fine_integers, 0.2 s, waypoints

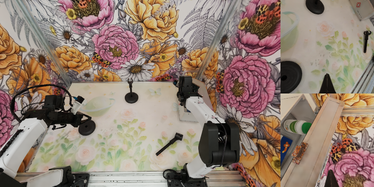R 446 -409 233, 60 -67 -43, 30 -31 90, 0. L 269 221 192, 36 -62 -70, -53 -75 39, 0. Camera -68 -61 797, 65 -1 -76, -1 -100 0
44641,-40921,23303,19021,7440,4535,0,26935,22145,19248,24015,-5632,7191,0

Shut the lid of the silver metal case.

45814,-41160,23441,19097,7607,4645,0,26968,22153,19318,24007,-5636,7204,0
